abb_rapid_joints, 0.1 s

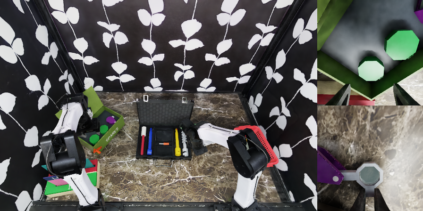R joints 33 110 68 -51 16 103, 294 -177 18, 10 -26 -96, -95 -31 -1, 11. L joints 14 105 89 -73 0 1, 333 390 120, 0 0 -100, 23 -97 0, 65. Camera -114 51 893, 64 -1 -77, 0 -100 1
T_ROB_R: MoveAbsJ [32.6,109.9,67.9,-50.9,15.9,103.0], vmax, fine, tool0;
T_ROB_R: g_MoveTo 11.2;
T_ROB_L: MoveAbsJ [13.6,105.2,88.7,-72.5,-0.3,0.9], vmax, fine, tool0;
T_ROB_L: g_MoveTo 64.9;

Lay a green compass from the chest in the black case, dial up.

T_ROB_R: MoveAbsJ [32.5,108.4,67.9,-51.9,15.7,101.8], vmax, fine, tool0;
T_ROB_R: g_MoveTo 0.0;
T_ROB_L: g_MoveTo 65.4;
